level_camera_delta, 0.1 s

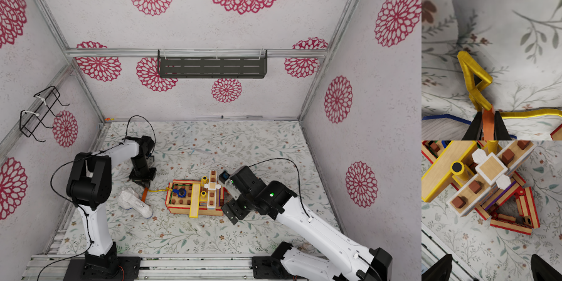R 74 718 302, -30 90 32, 72 0 69, 91. L -301 868 451, -1 98 -19, 100 0 -8, 14. Camera 890, -1 77 63, 100 1 0

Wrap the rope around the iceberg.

R500500500500500500501 L503508494498501501486
